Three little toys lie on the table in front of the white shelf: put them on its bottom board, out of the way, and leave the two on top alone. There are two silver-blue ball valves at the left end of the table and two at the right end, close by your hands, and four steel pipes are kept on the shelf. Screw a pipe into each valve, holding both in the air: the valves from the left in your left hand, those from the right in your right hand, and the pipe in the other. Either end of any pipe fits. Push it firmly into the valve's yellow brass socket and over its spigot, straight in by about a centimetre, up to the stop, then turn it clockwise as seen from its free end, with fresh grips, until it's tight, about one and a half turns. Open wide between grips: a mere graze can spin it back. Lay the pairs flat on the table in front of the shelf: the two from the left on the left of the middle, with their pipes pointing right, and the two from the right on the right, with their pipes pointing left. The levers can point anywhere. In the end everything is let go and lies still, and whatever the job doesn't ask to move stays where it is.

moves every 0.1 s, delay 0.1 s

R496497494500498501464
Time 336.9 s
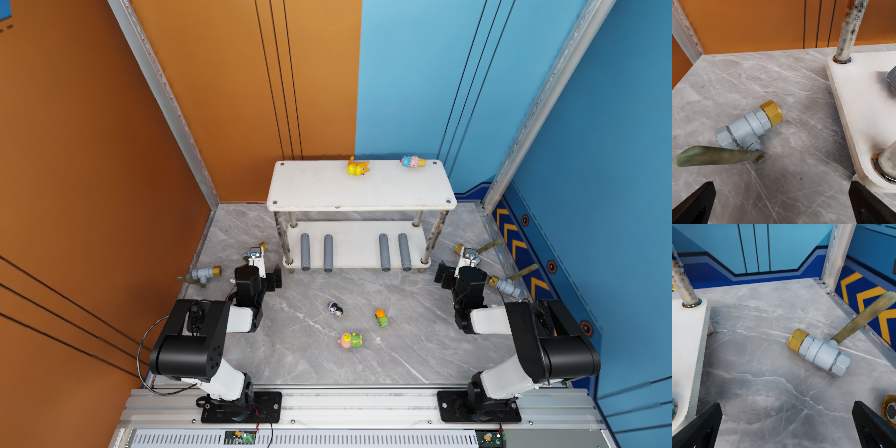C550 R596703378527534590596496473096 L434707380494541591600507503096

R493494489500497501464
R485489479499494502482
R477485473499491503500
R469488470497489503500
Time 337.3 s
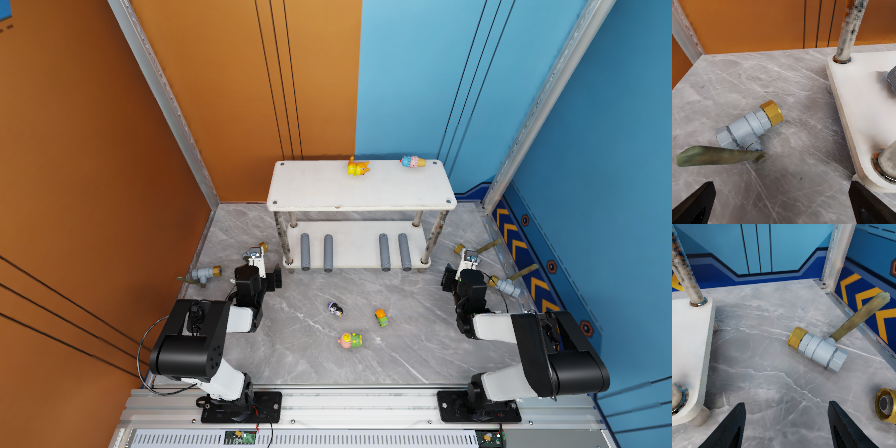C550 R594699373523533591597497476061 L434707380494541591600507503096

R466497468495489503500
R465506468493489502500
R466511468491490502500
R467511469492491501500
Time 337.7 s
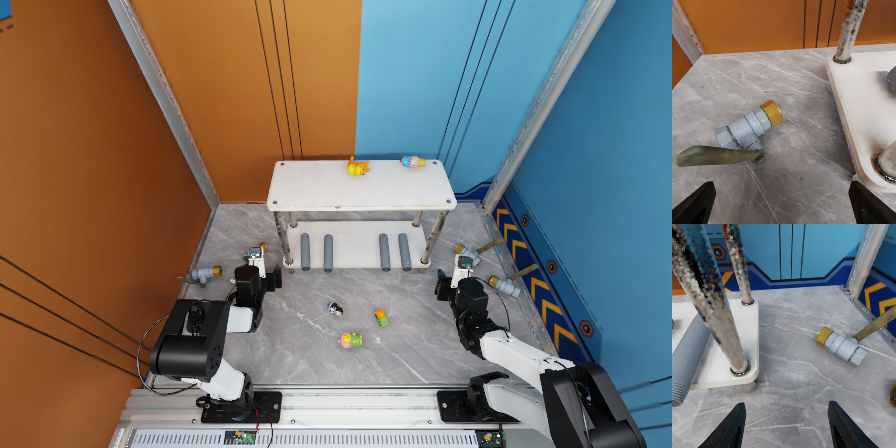C550 R581695364509534594600499491061 L434707380494541591600507503096

R469511470493493500500
R470513470493494500500
R472513472493495499500
R474511473494496499500
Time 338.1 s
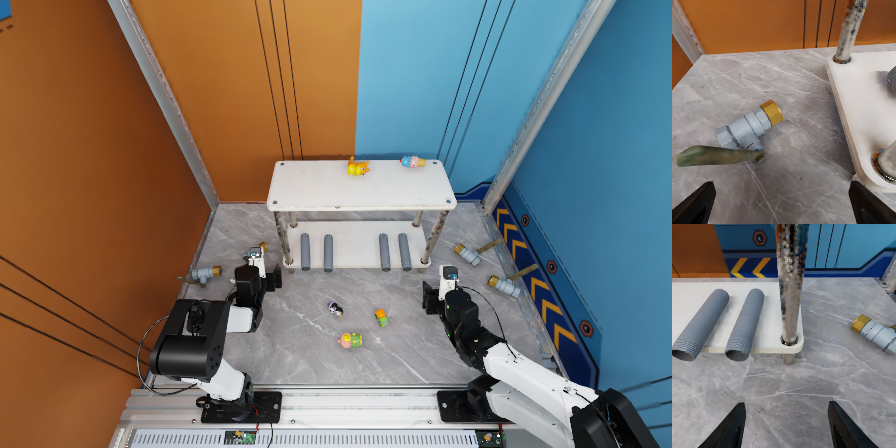C550 R567696356495538593600500505061 L434707380494541591600507503096

R475510474495496499500
R475508474496496499500
R475507475497497499500
R474505476498497500500
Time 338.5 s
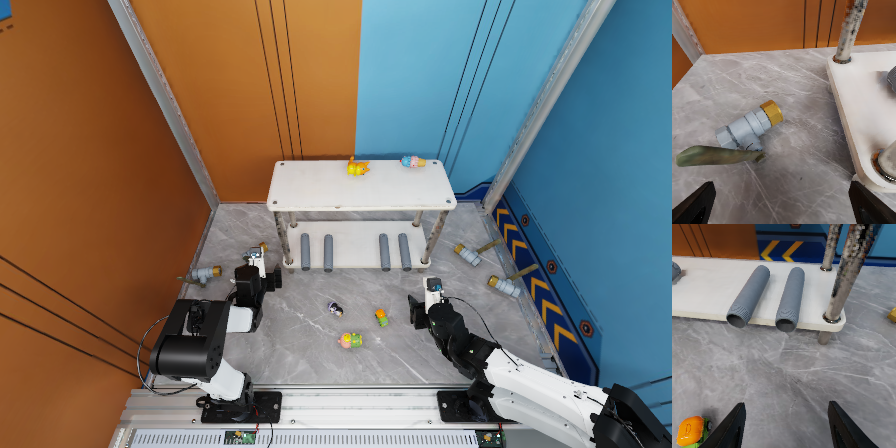C550 R556699346485542589599499517061 L434707380494541591600507503096

R474503478499497500500
R475501481499498500500
R475498484500498501500
R478495487501499502500
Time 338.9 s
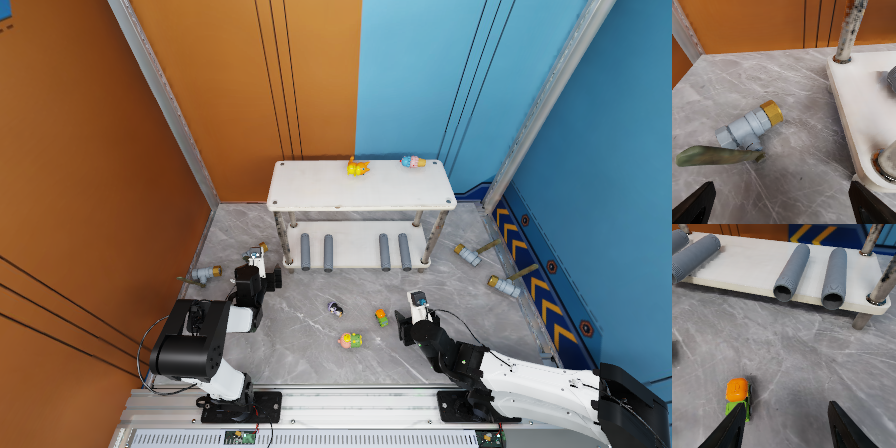C550 R545703338477546586596498527061 L434707380494541591600507503096

R480493489501500503500
R484494493501501503500
R485495495501501502500
R488496498
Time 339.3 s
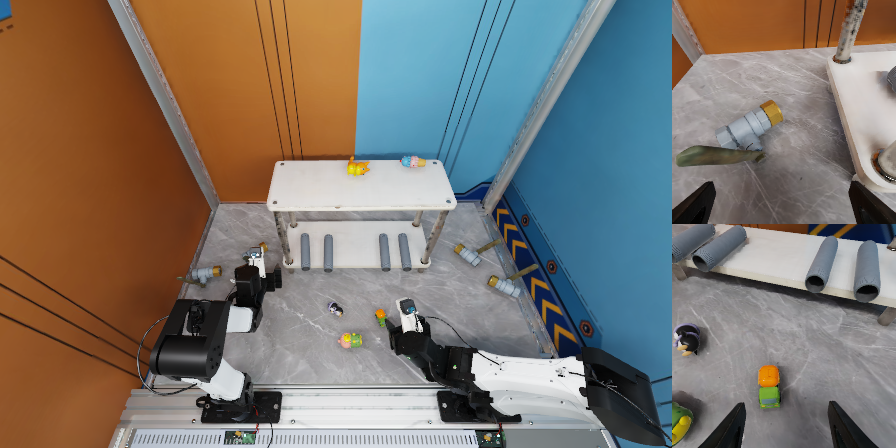C550 R539704333473547584595498531061 L434707380494541591600507503096

R488496499502501502500
R489495502503501504500
R490494503503501504500
R491495504503501504500
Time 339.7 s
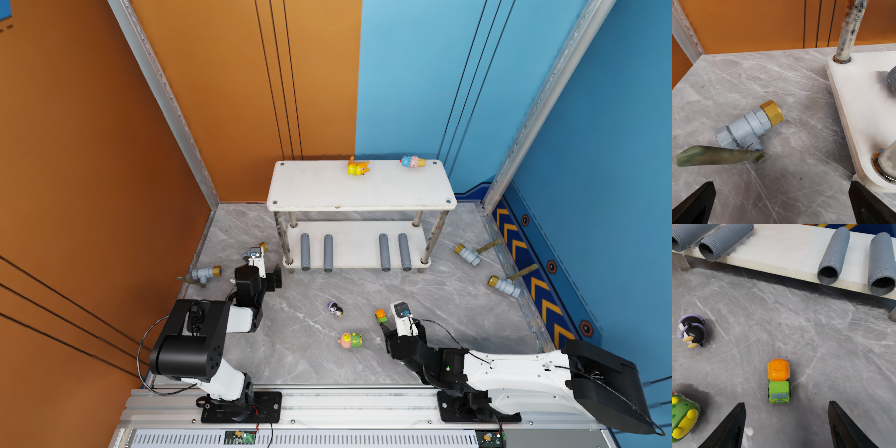C550 R537706332472548584595498532061 L434707380494541591600507503096

R493497505502501503500
R494499506502501503500
R495500507502501502500
R496500505
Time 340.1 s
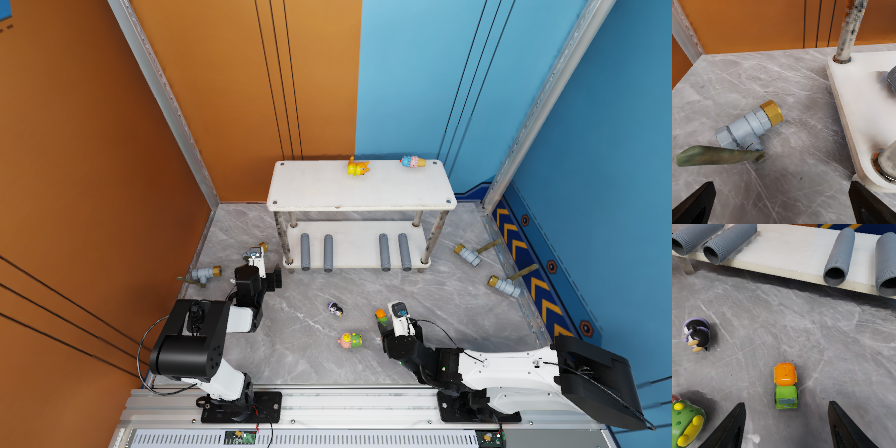C550 R535706333472546584595499532061 L434707380494541591600507503096

R498499503
R499498502
hold
hold
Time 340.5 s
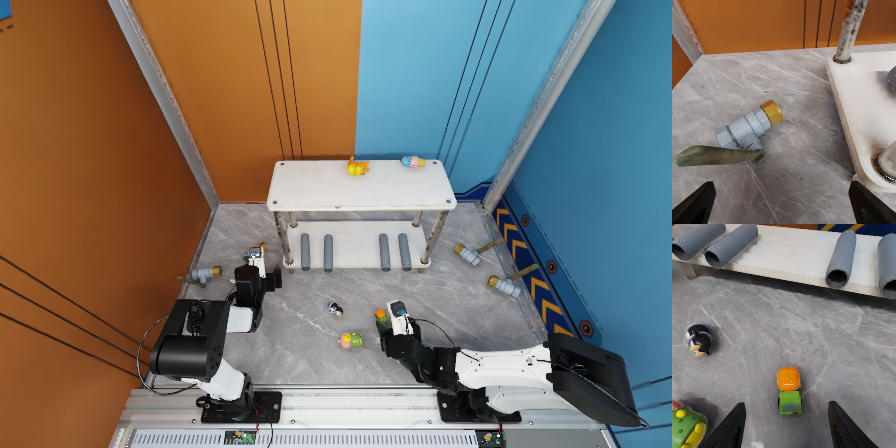C550 R534706334471545584595501532061 L434707380494541591600507503096

hold
hold
hold
hold
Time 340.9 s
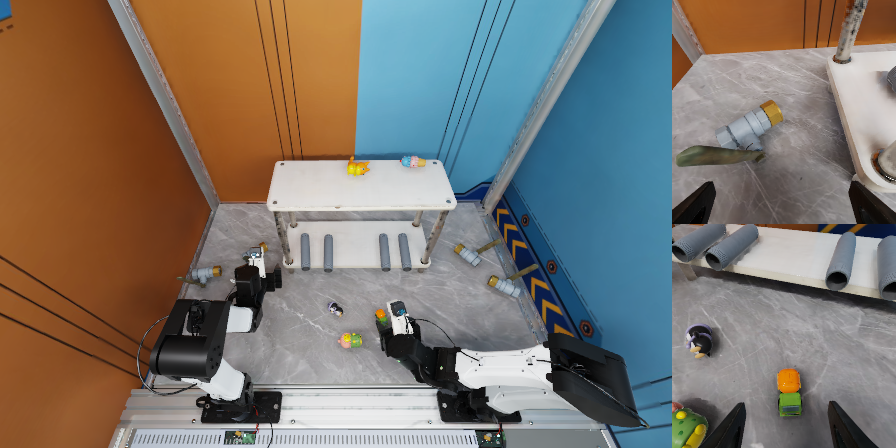C550 R534706334471545585595500532061 L434707380494541591600507503096

hold
hold
R500505503
R499511505
R497520510
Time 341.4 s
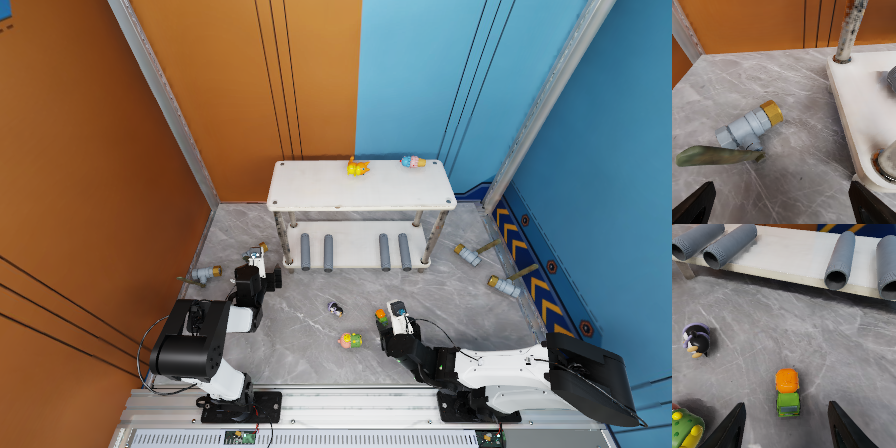C550 R535708335473546585595498531061 L434707380494541591600507503096

R493523514500498502500
R489521516501497504500
R485515517502497507500
R481506514503496508500
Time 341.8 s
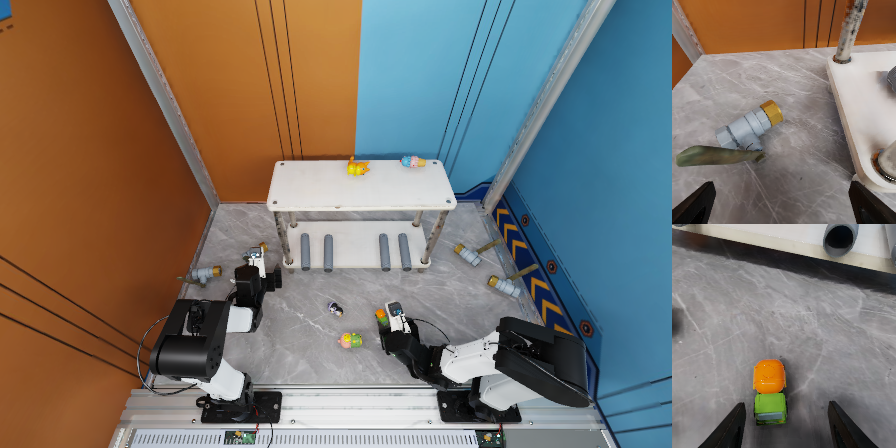C550 R536720339476550584595494530061 L434707380494541591600507503096

R482501512504497508500
R484494508504497508500
R487492505503497506500
R490492503502498505500 L505498495499499499476
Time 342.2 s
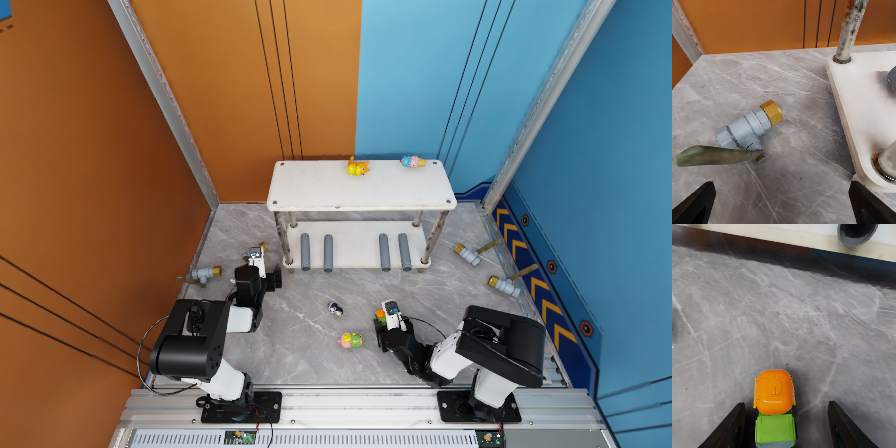C550 R534721342473547584595497532061 L434707380494541591600507503096

R492495502501498503500 L509497490498498498476
R494496501 L517493480497496497488
R495497501 L521491473495493495500
R496498501500499502460 L523495468493490494500
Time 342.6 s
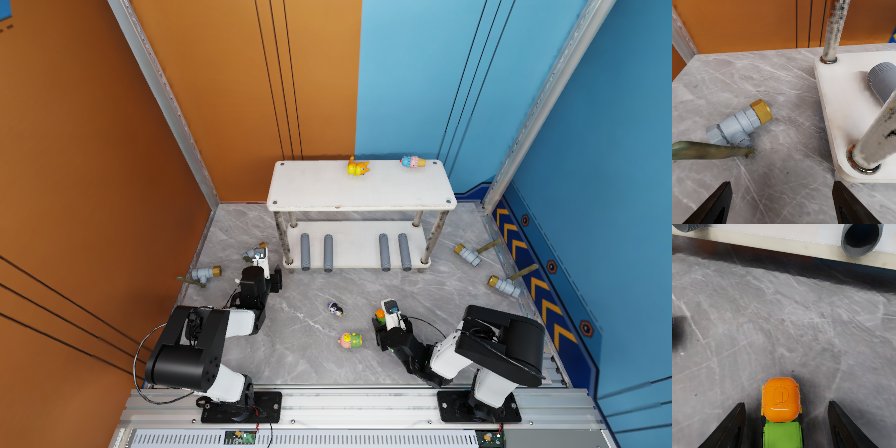C550 R533721342471546584594499533061 L441704376497542591600505502073

R496498501500500502460 L521502467490487495500
R496487503500500501460 L519508467488485495500
R496475505500499501472 L518508469489483496500
R492467515500496501473 L516503475491482497500
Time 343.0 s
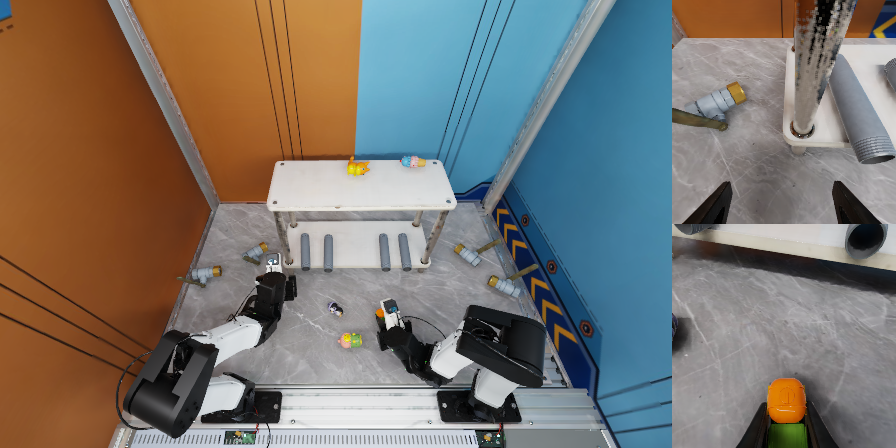C550 R531717343470544584594501534027 L454704366495550586600500506073

R491468522499493498473 L514500478493482497500
R492483519497491495490 L506500482494483498500
R489490519497488493490 L508502481494482499500
R485490521497486494490 L513505479493482500500
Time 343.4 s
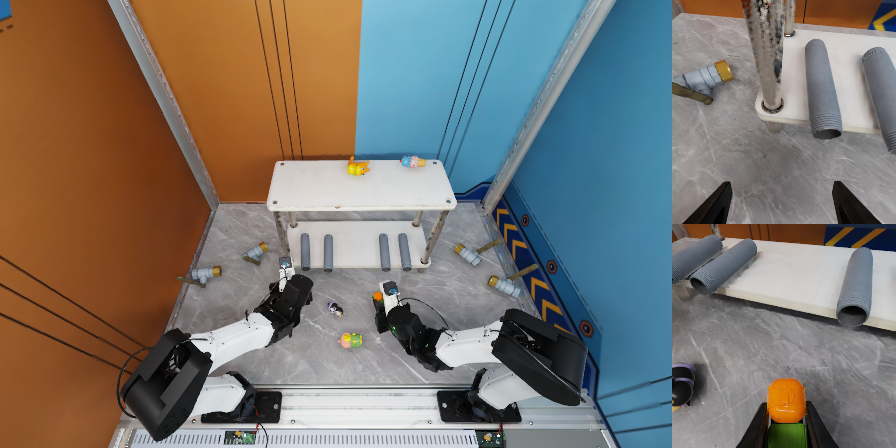C550 R529707351465543583593502537027 L462703361489556582599496516073

R482485527498485495490 L521504477493482500500
R479483530498484496490 L521502476494481500500
R479488529497483496490 L517501476494480501500
R479492528496483495490 L515501476494480502500
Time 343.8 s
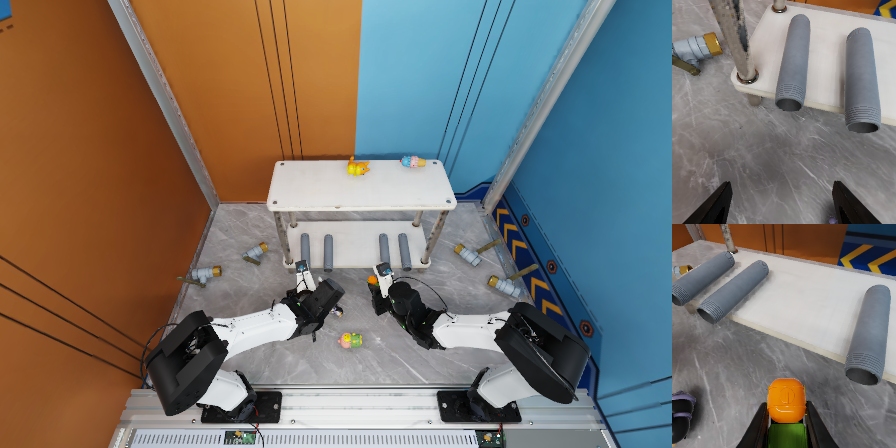C550 R525700364458543580588500547027 L477703355483562576596494526073

R480493528496483496490 L514501476494480503500
R479492528496484496490 L514500475495481504500
R481494529497484497490 L512499476496482504500
R482495530497485497490 L509498477496483505500
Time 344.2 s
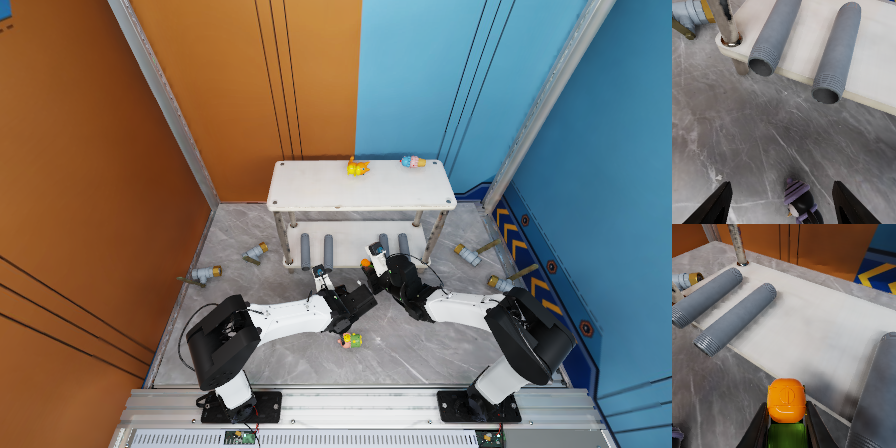C550 R520695376449544574582499557027 L490704348476568569592493539073

R485499532497485498490 L505497480497485506500
R486501533497485499490 L502498482496487506500
R487503533497485499490 L499500484496489506500
R488504533497486500490 L498501485496491506500
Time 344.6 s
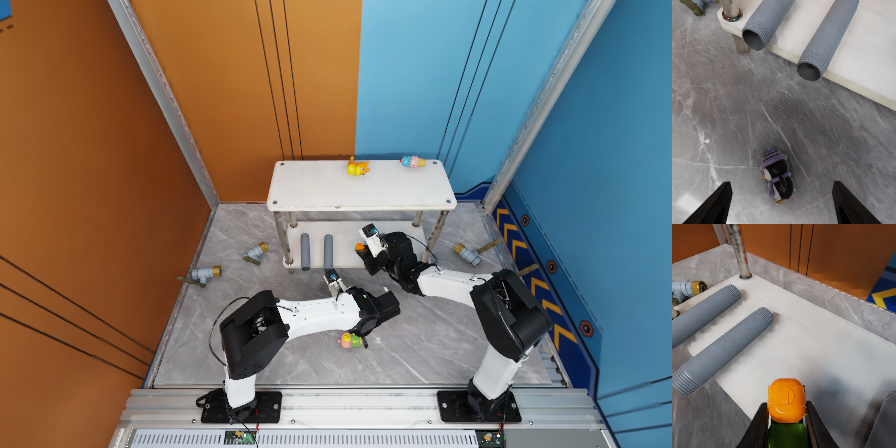C550 R517694390442545568576499565027 L498703344469570565587493549073

R488503533498486500490 L497502487496492507500
R488503533498486501490 L496503488496493507500
R487505531498487501490 L494504491497494507500
R485507529497488500490 L492506493497495507500
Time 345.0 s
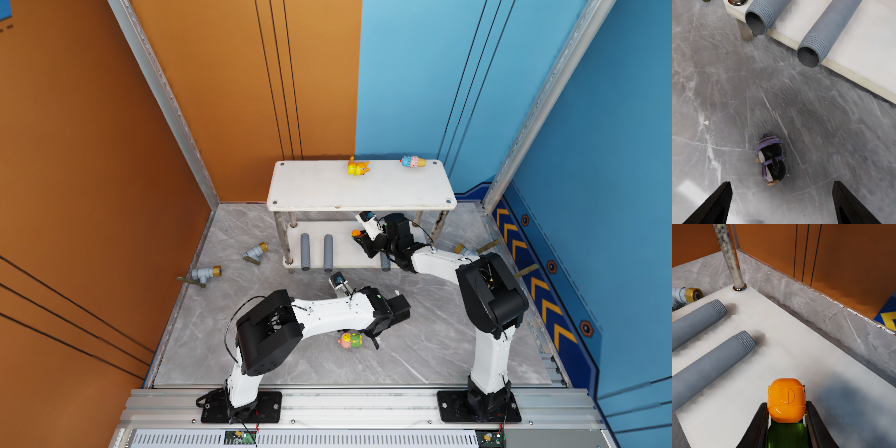C550 R514693405435544562569499572027 L501704342465571561584494555073

R482510521497490500490 L490507495497497507500
R480512516496492500490 L490507496497498506500
R481515508496494500490 L489507497498498506500
R483516505496496499490 L489508499498498506500
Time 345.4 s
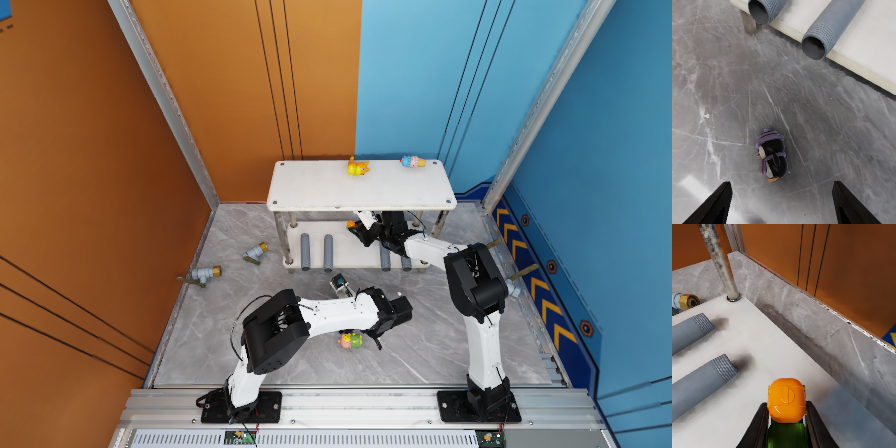C550 R510695413431544558564499577027 L501706342464572560583495556073

R486515502497497499490 L489508498498499506500
R486514501497498500490 L489506498498499506500
R486512500498498500490 L488504497499499507500
R487511500 L487504497498499507500
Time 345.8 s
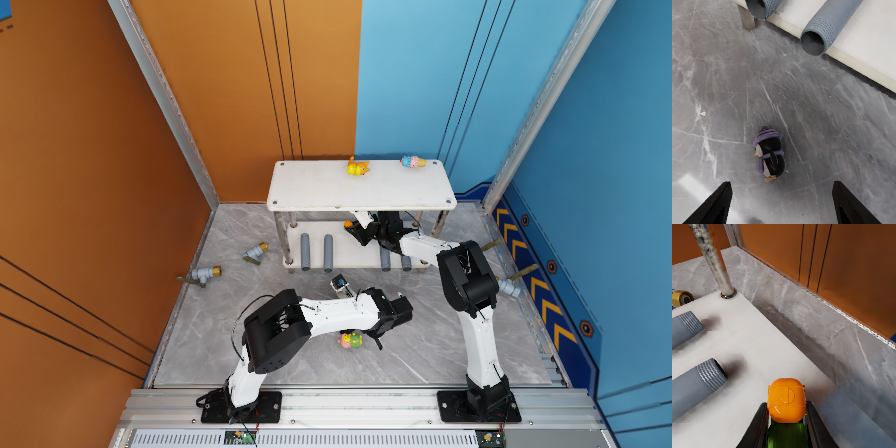C550 R508699415431545557564500577027 L502707342465572560582494556073

R488510500 L487504497498499507500
R489509501 L487504497498499507500
R490509501 L487503497498499507500
R490508501 L489502498499499506500
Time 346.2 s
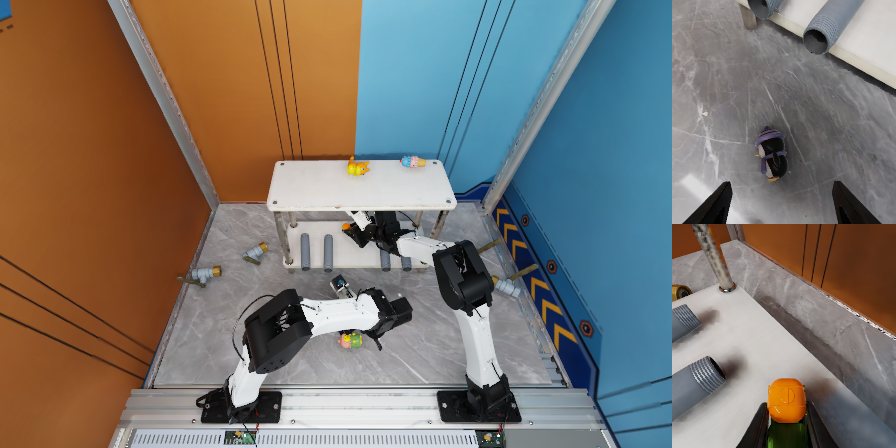C550 R507703415431546556563501577027 L501708341462572559582497557073

R491505501 L493500499500500504500
R491502500 L496499501
R491499500 L498498501
R491499500 L499498502
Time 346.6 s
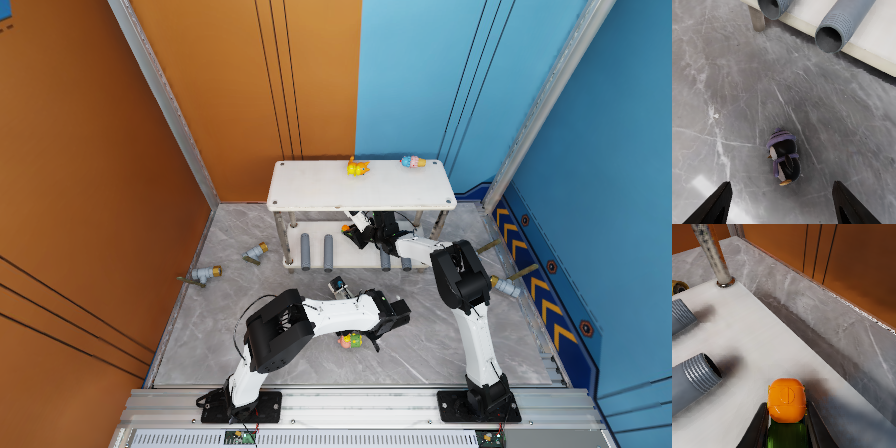C550 R506704415431547555563501578027 L499708341460571557582500557073

R492499500500499501517 L500498502
R492500500500499501517 L500498502
R494500500500499501516 L501498502
R496502499 L501499501
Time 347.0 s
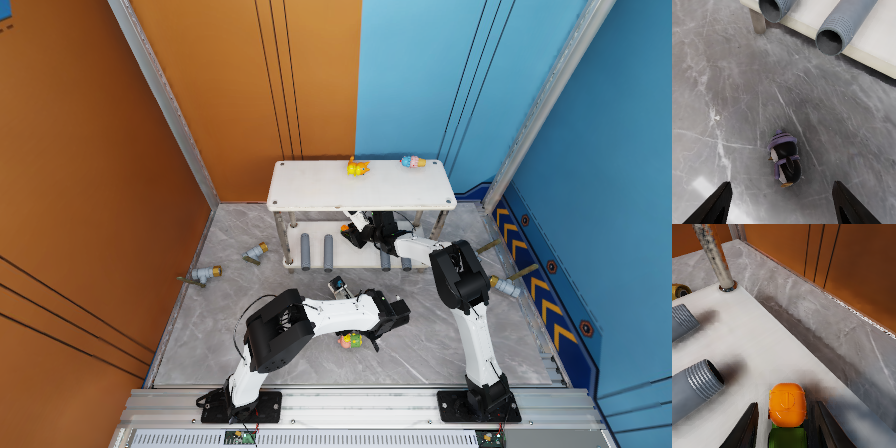C550 R505703416430545555562500578043 L498708341459571558582500557073

R499503499
hold
hold
hold
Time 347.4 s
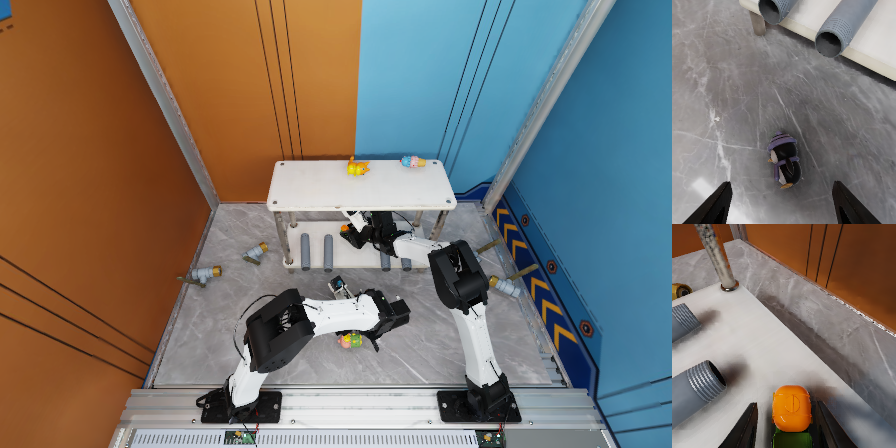C550 R504704416430546555562501578043 L498708341459570558582500557073

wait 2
R507491494
R514482489
R521473480501499501500 L500504502
R525461473504499502500 L498508504500501499500
R524455477506499502500 L497509504
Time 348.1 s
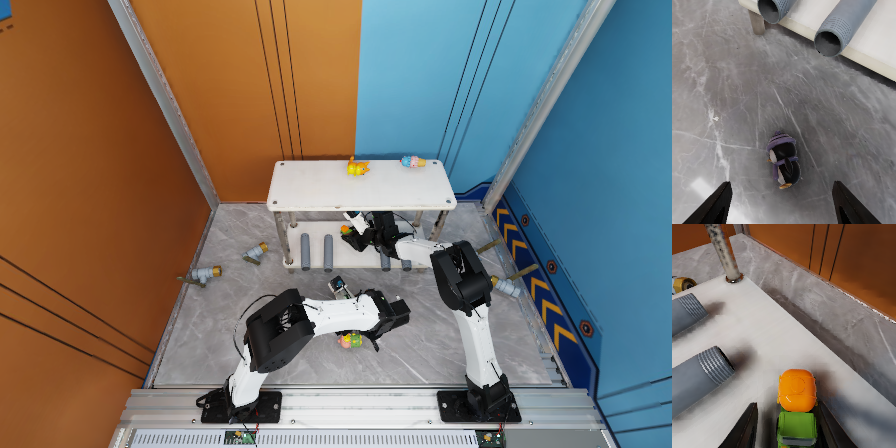C550 R508703410430548553562503578043 L498709341460570558582500557073

R520458473510497504500 L496517508500503499500
R517467467513495505500 L496522512500505499500
R516480458512493505500 L496526513501505498500
R515481458512492504500 L499525515501504497500
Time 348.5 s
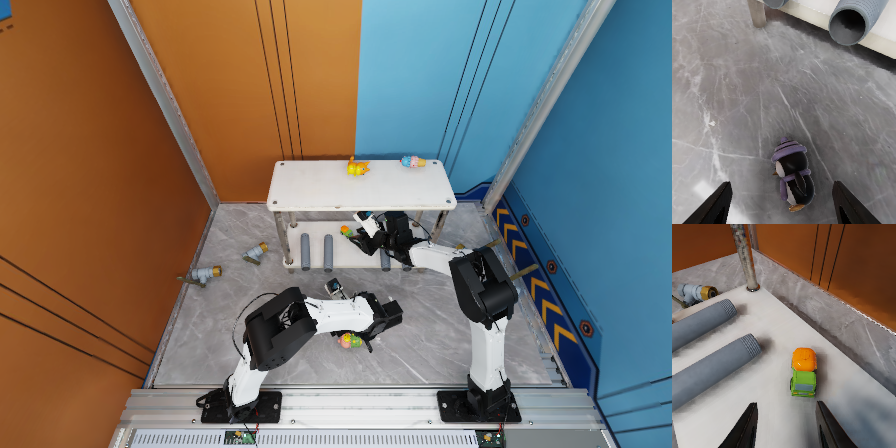C550 R513697400427542554560501580043 L494716343459571558584503555073

R514477459511491503500 L504519514502503496500
R515475459510491502500 L505516512502502497500
R517478458508490500500 L505512508
R519484457506490499500 L504509504
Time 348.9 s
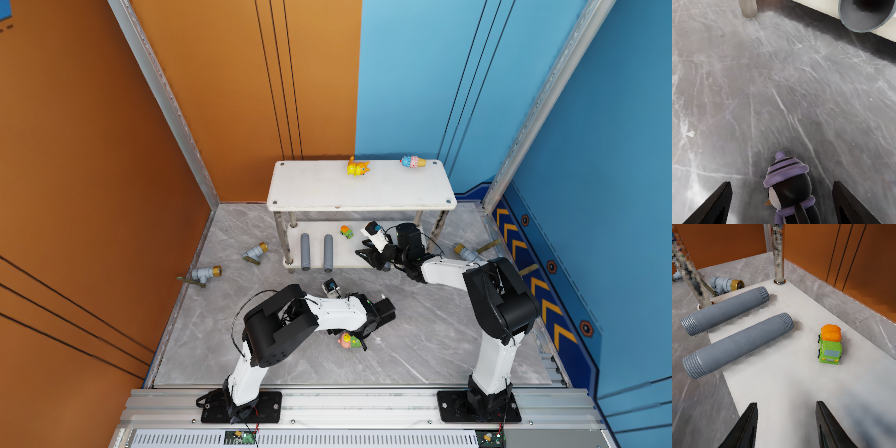C550 R517694387422538550554498584043 L494721346462571560584500553073

R521491456503489497500 L503505503
R523497454500488495500 L502503502
R525503453498487494500 L501503501
R527508452497486493500 L500503501
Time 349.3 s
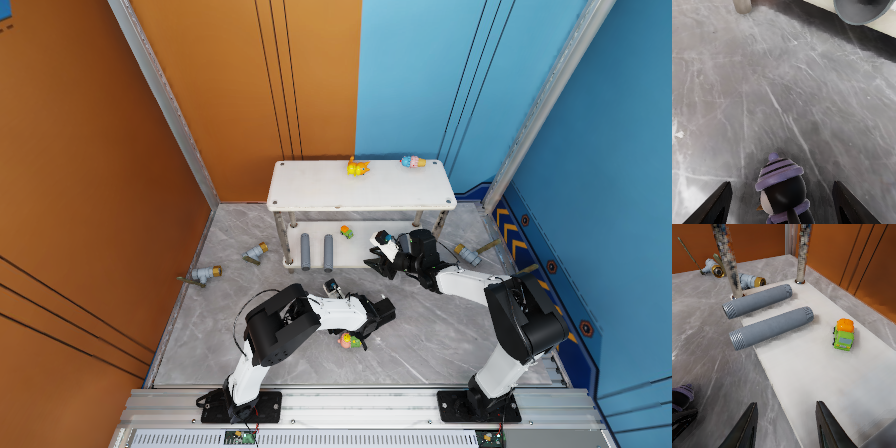C550 R524691376419538544545495589043 L494721347463571560585499553073

R529514451496484492500 L500502501500501501460
R530517451495483492500 L500502501500500500460
R531519450494482493500 L501489502500501500460
R531521449494481493500 L502478503500502500464
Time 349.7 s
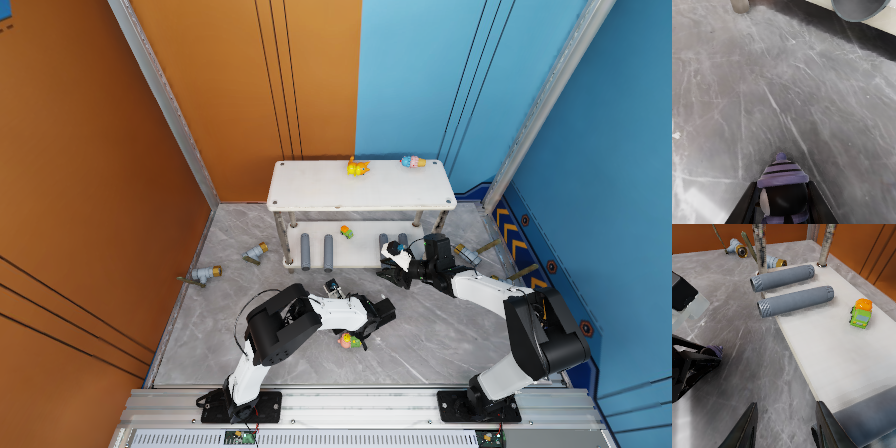C550 R533693367417545533534495594043 L494722347463571560585500553035

R529521451494481494500 L509468511501508500465
R527519452494482495500 L517458519503514499465
R520513459495484497500 L519458521504515498490
R518509463496485498500 L524459526506518497490
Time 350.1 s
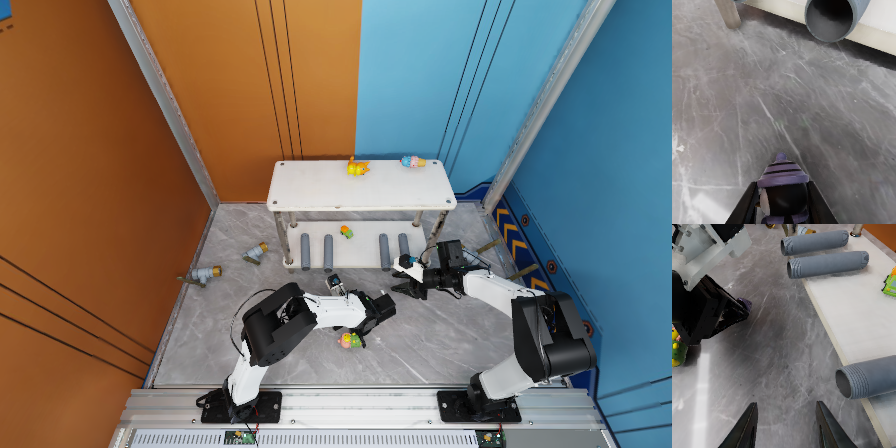C550 R542700357417552519521497598043 L496716350467570563590503544035

R517508466496485498500 L528463530506520497490
R517508469496487499529 L531464535507522497490
R516509469495488499529 L532463537507523497490
R512506470495489500515 L534463539507524496490
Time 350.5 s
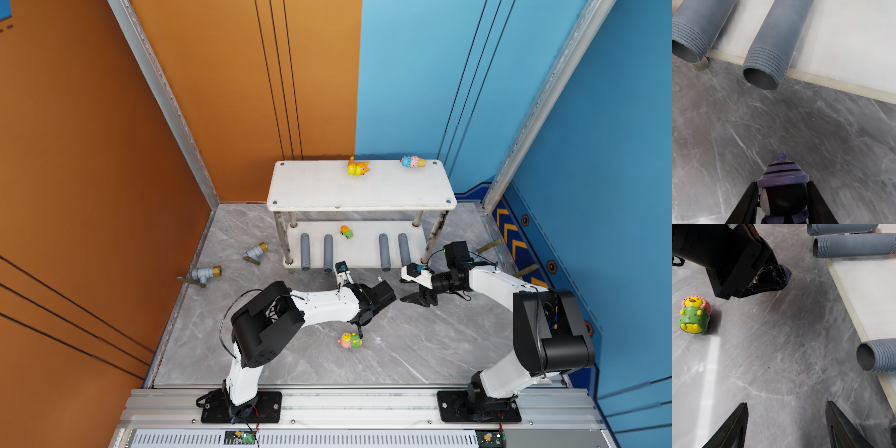C550 R548703353418556511510496599071 L500710359477568570596505527035

R510504473495490501500 L536463540507524495490
R508502476495492501500 L538464541506524493490
R507501478495493502500 L540463543506524492490
R507500479495494502500 L540464544506523491490
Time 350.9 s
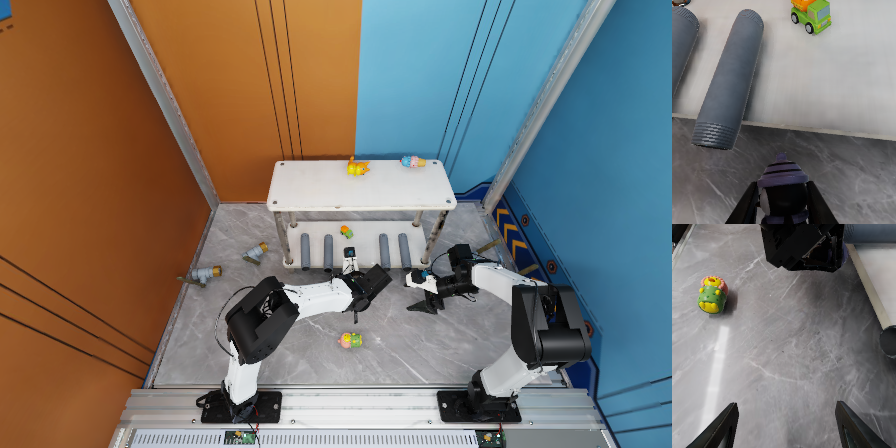C550 R551705349418558504503496600072 L504706371490566574599506508035

R507500480495495502500 L540467544506523492490
R506500479495495501500 L538474544505522493490
R506500479494495501500 L537480543505521494490
R498499478494496501500 L536483543504520494490
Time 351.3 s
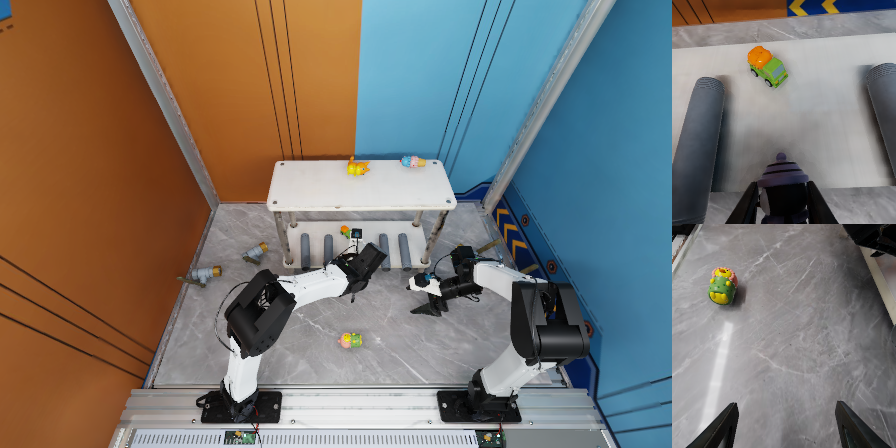C550 R553706347418558501499496600072 L510701384503564576600505492035

R490497477494497501500 L535481544505520493490
R477495472494498501500 L534481542505518493490
R467494466494499501500 L533482539505516493490
R463492465495501501500 L531485533505512493490
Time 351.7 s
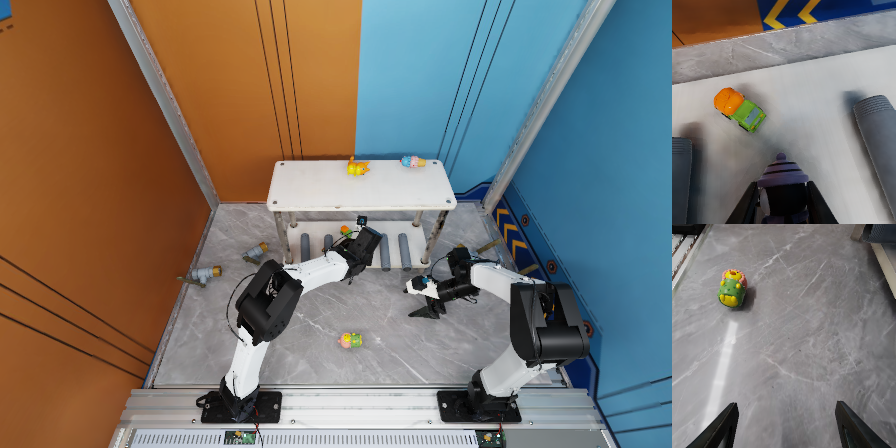C550 R547705343418558497494497600072 L514702397512564576598505480035

R464492470495503501500 L529488528505510492490
R465494474495504501500 L525490523504508492490
R465496476495505500500 L523490521504506492490
R467497477495505499500 L521488518504505492490
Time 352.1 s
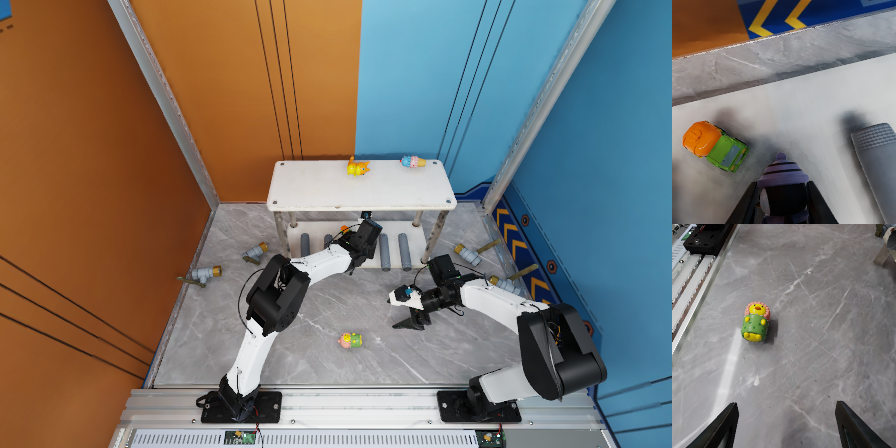C550 R532702333418556494492498600072 L517705405515565575597505476035

R469496480496506499500 L520488516505505492490
R474497484496506499500 L518488513504505492490
R478499486497507498500 L518490512504504492490
R484501489497506498500 L517492511504504492490
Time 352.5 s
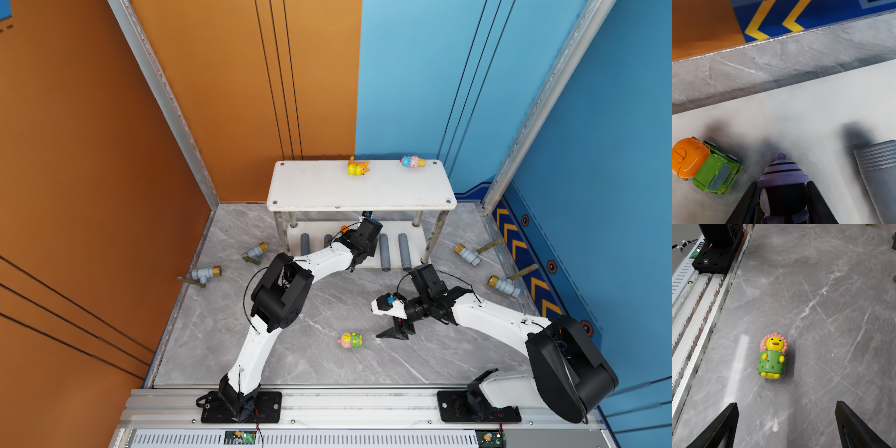C550 R522701328417556494492499600072 L518705407516564575597505475035

R487503490498506498500 L516495510504504493490
R491505493498505498500 L516498509503504493490
R493506493498504498500 L515500508502504494490
R496508494499503499500 L514500506501504494490
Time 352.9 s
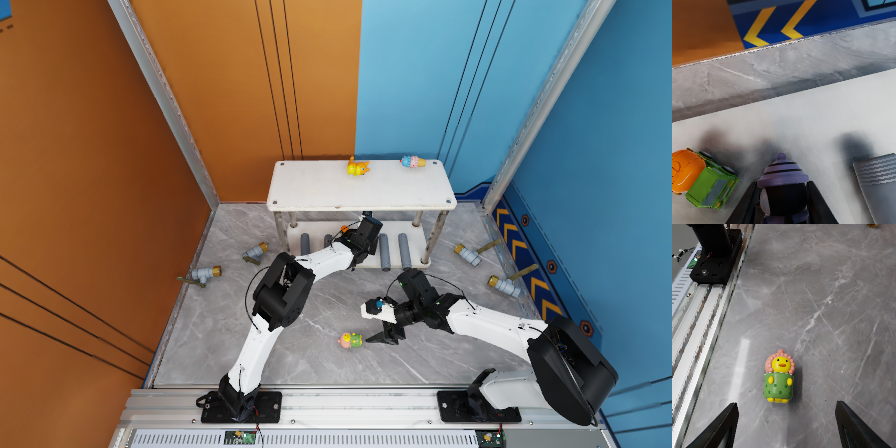C550 R517700325417556496495500600072 L519705409517561577597504475035

R498510494499503498500 L513501504501504495490
R501511495498502498500 L512501503500504495490
R501512495498502497500 L512501502500504495490
R501513495498502497500 L512501502500504495490
